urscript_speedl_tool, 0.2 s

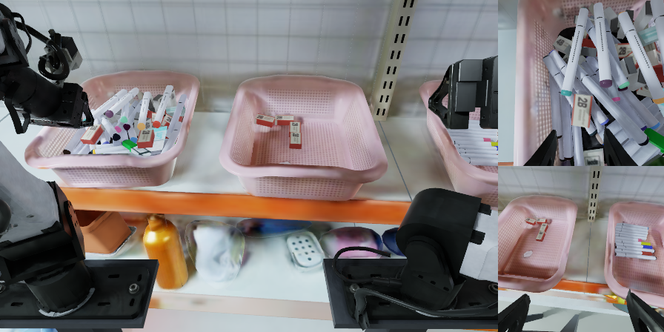R 258 191 352, -2 54 84, 100 1 2, 92. L -315 314 532, 7 77 64, 99 3 -13, 43. Camera 425, -1 62 78, 100 2 0

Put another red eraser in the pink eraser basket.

speedl(in_tool([0.000, 0.000, 0.000, 0.00, 0.00, 0.00]), a=5) # right
rq_move(0) # right
speedl(in_tool([-0.002, 0.000, -0.001, 0.00, 0.00, 0.00]), a=5) # left
rq_move(133) # left
